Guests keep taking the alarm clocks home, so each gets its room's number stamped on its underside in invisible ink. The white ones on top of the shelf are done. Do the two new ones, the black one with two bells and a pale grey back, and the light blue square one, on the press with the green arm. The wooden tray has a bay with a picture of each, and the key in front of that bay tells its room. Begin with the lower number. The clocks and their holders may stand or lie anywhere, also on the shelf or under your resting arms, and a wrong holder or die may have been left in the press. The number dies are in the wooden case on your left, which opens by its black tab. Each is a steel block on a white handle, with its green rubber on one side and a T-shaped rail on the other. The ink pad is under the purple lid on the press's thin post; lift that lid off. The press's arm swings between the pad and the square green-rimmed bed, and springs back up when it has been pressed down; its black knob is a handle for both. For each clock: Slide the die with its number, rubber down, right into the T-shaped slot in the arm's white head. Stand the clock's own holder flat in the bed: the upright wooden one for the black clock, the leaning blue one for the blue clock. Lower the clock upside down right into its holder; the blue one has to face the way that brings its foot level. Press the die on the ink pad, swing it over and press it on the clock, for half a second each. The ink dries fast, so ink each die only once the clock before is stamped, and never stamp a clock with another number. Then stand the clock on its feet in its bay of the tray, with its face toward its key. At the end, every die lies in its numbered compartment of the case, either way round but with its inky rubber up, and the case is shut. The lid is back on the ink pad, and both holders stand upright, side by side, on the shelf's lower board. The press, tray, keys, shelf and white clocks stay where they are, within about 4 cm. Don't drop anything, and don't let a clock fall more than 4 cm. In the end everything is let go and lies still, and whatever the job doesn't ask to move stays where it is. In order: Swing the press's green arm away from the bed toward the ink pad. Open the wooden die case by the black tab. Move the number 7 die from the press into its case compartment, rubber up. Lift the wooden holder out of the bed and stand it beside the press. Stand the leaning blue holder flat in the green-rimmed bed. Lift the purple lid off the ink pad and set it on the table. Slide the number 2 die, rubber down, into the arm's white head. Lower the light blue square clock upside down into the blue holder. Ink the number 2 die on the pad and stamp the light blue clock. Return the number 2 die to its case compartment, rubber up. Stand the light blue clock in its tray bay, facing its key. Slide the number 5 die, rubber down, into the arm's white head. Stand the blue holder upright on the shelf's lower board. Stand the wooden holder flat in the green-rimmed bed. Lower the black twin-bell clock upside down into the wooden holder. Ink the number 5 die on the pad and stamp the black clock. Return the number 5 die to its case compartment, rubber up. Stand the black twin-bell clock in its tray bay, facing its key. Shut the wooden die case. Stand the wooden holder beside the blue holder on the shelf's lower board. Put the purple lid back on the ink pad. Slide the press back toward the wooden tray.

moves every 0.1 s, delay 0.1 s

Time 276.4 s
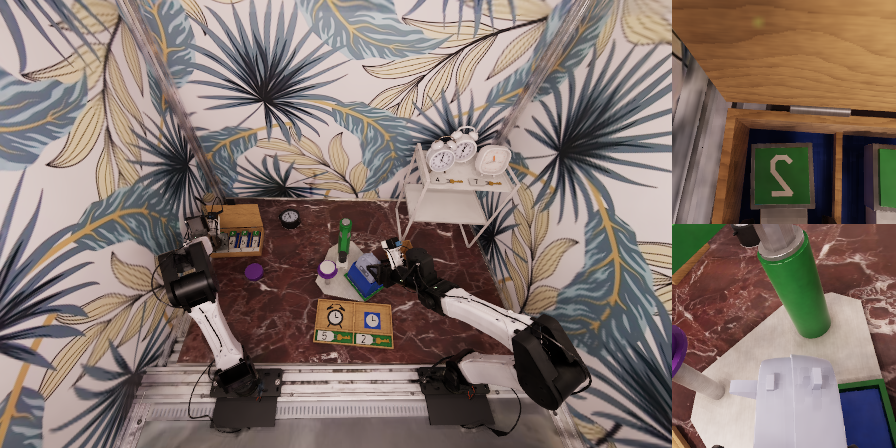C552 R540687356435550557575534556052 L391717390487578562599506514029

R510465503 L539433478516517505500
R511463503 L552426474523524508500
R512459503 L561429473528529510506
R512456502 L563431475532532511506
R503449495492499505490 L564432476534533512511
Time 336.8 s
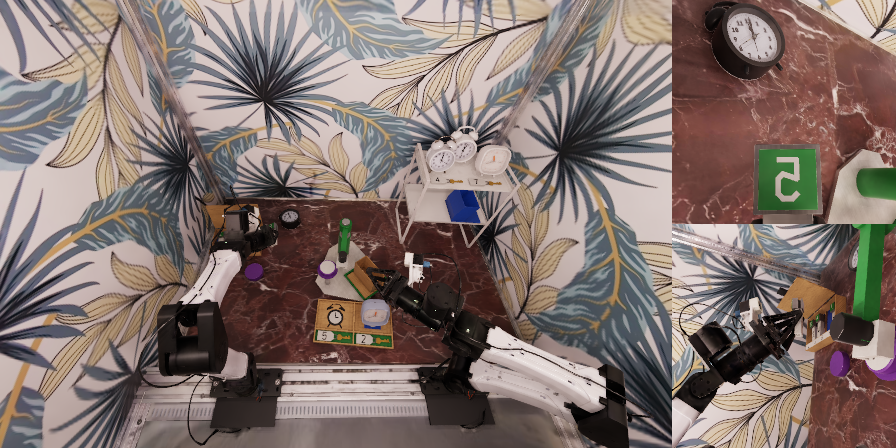C552 R529652327426508567520597511060 L459677370538560570581441506020

R490471524493515527500 L568459469504496463490
R494479524496511517500 L567457471504495463490
R498480516499507512500 L564456472505494463490
R505478507502505510500 L561455473505492464490
R505477505503504509500 L558454476505491464490
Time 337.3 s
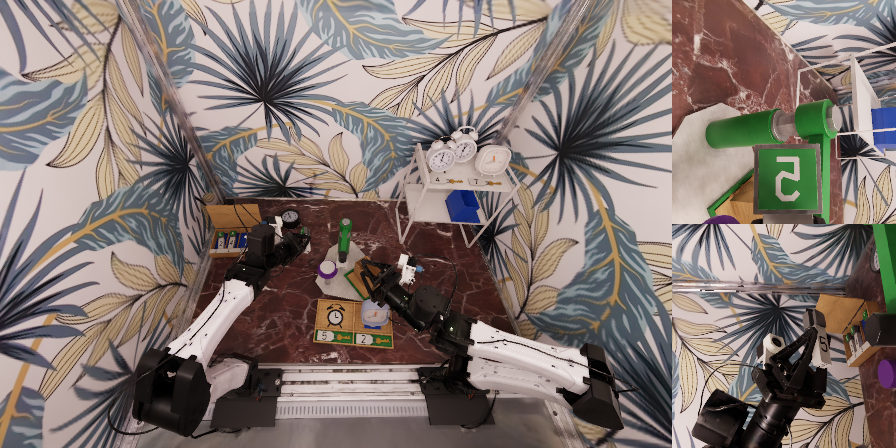C552 R524650331432502574504600501060 L493661352562534571546411503020

R505481504503504507500 L555453478505489463490
R504483504502503506500 L553452479505488463490
R504486503502502504500 L542456484505487466490
R502491502501501503500 L532460490505487469490
R501496501 L512475502503487478490
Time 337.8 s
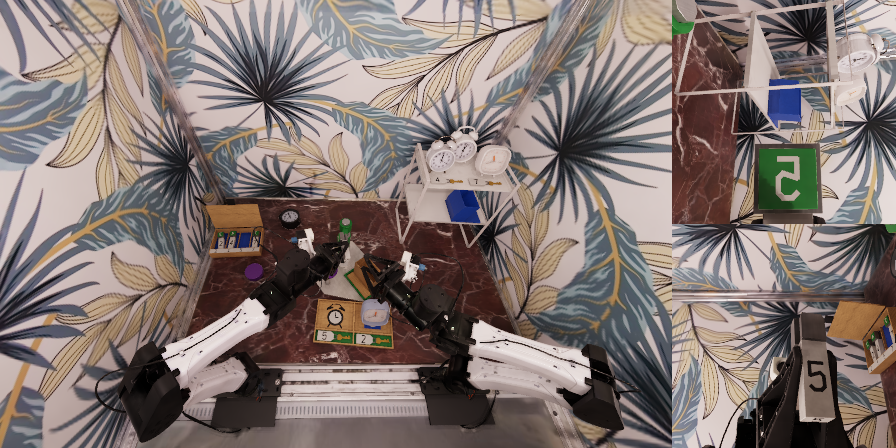C552 R526645332434496575498600503060 L517647340568509572513401500020

L499486509502489486490
R499502500 L492492511502491492490
R499502500 L492495509502493495490
R499502500 L495499507501495497490
R499502500 L496500506501496498490
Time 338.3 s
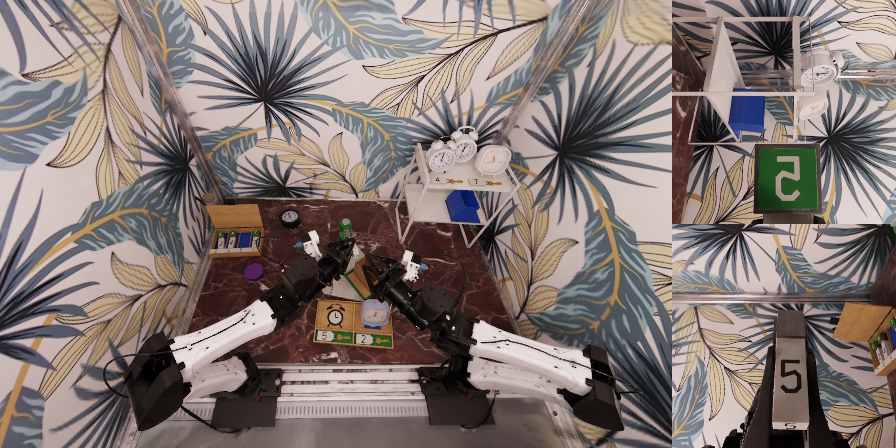C552 R526645332435496575498600503060 L517643341563502578503400500020

R499502500 L497501504501498498490
R499502500 L498503502
R499502500 L499504501
R499502500 L500504501
R499502500 L500502501
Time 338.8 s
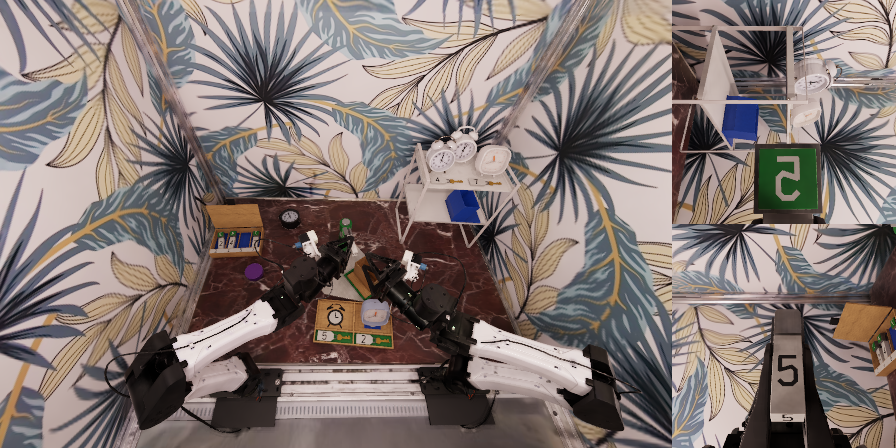C552 R526645332435496576498600503060 L517643342561500579501400499020

R499502499
hold
hold
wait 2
R494501507500500498500
R490502513
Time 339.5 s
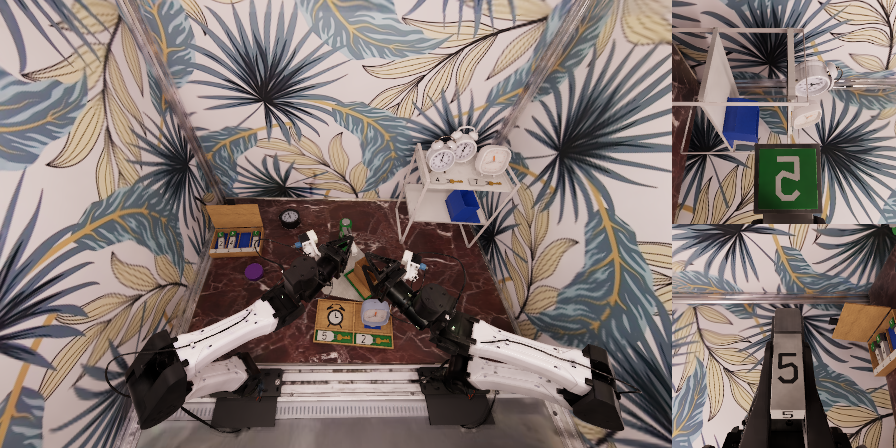C552 R525645332435496576498600503060 L517643342561500579501400499020

R489501515501500497500
R490499513
R491493509
R492491508503499501500
R493491507503499501500
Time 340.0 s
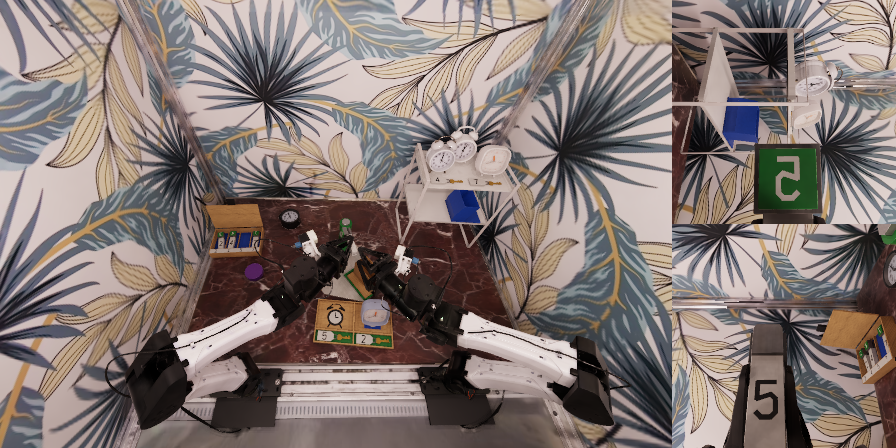C552 R522648338436501576502600501060 L517643342561500579501400499020

R494492507503499501500
R495493506503499501500
R495494505503499501500
R494493505503499501500
R495493505503499501500
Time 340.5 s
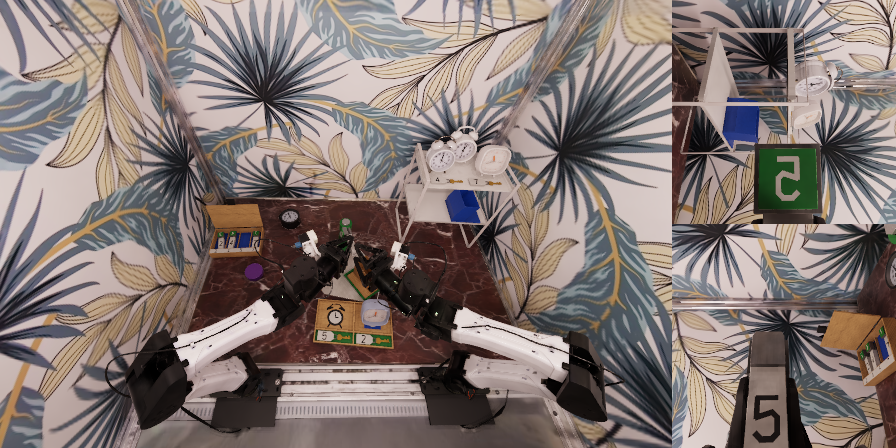C552 R520648340435501576503600501060 L517643342561500579501400499020

R496492503503499501500
R498493502503499501500
R499493501503499501500
R499494501503500501500
R499494500503500501500
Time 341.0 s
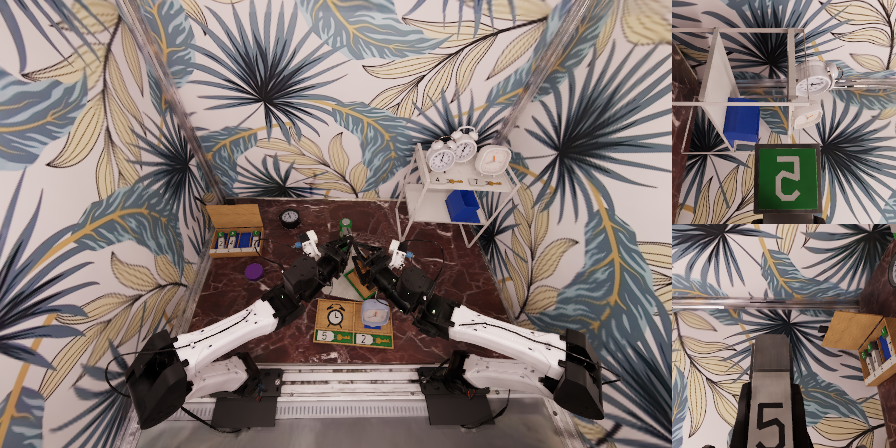C552 R519647341435501576503600501060 L517643342561500579501400499020

R499494500503500501500
R500495500
R500496500
hold
hold
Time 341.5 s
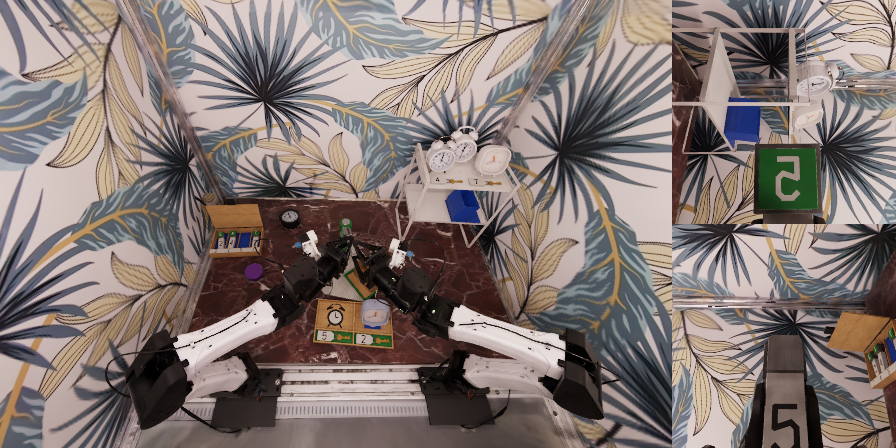C552 R519645341435498576502600504060 L517644342561500579501400499020

hold
hold
hold
R500501500500500500460
R500501500500500500460
R500501500500500500467
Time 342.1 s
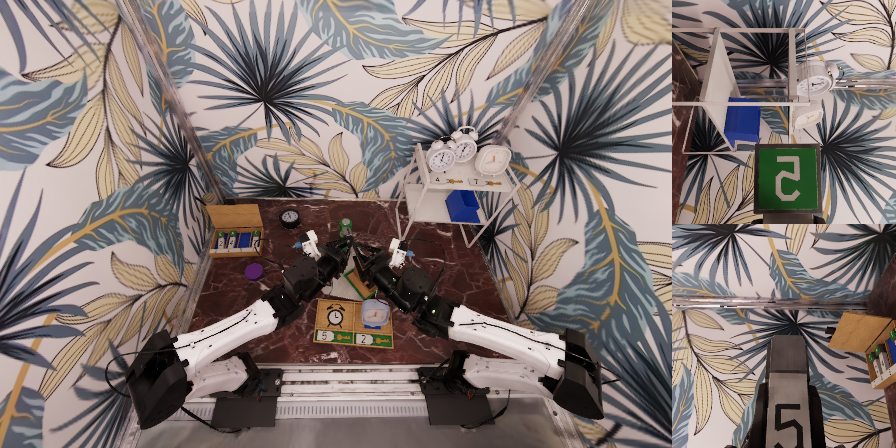C552 R519645341435498576502600504021 L517643342561500579501400499020

R500501500500500500487
R500500500500500500489
R500500500500500500489
R500500500500500500489
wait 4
L500500499500500501514
L500500500500500501506
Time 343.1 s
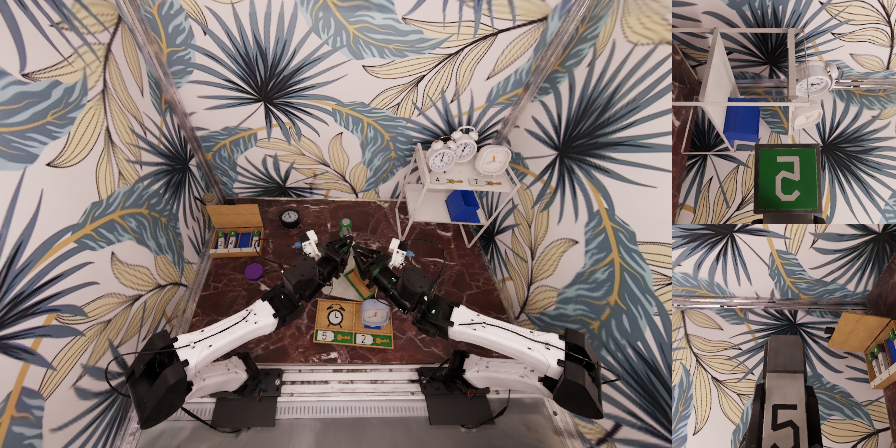C552 R519646341435498576502600504020 L517643342561500579501400499021

hold
hold
hold
hold
hold
L500500500500500500520
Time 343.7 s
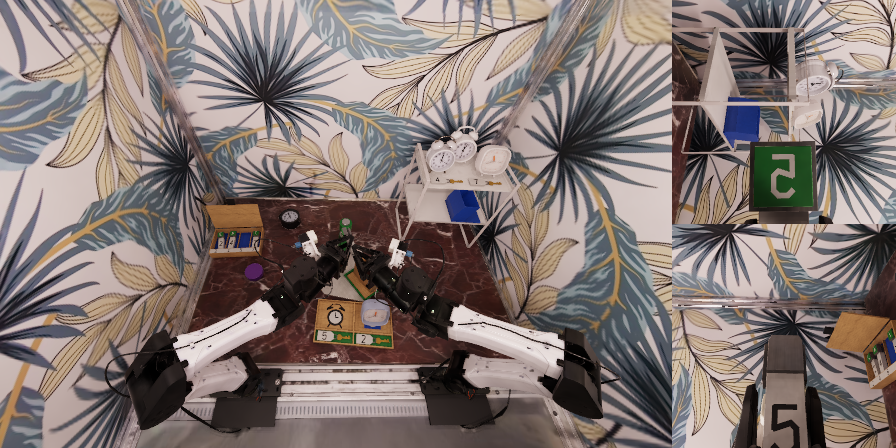C552 R519646342435499576502600504020 L517644342561500579502400499030

L500500500500500500520
L500499500500500500512
hold
hold
hold
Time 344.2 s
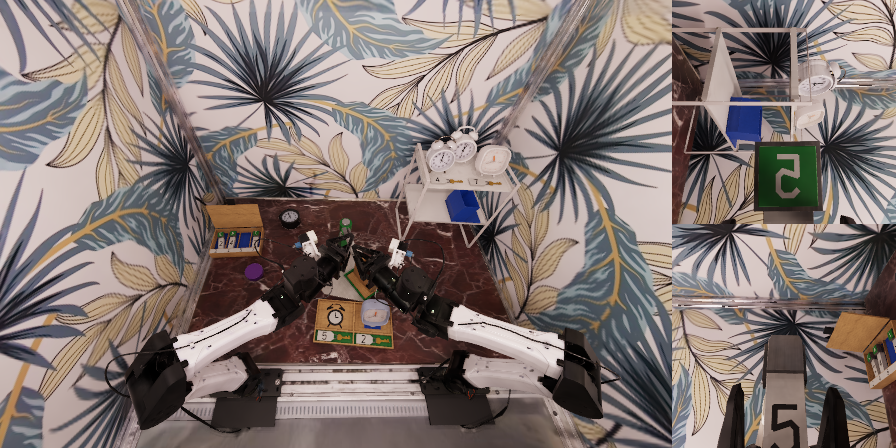C552 R519646342435499576502600504020 L517644342561501579502400499045

L490499487
L480499473
R498499494501501492490 L464510476499499507500
R496500490501502484490 L455525486496498515500
R494499484502505473490 L459546517492498527500
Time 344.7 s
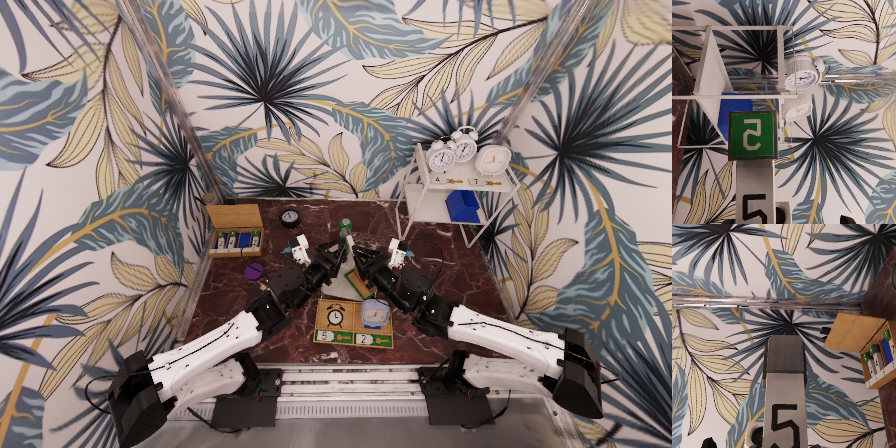C552 R518647341435503576508600503020 L507639335561498579502400496045

R494498481503507466490 L466565540489498535500
R496507481503510460490 L474573551486501540511
R499521484503512454490 L480569552486505540511
R501538484502513450490 L478558549488506538518
R504545484503514448490 L476548548491506537512
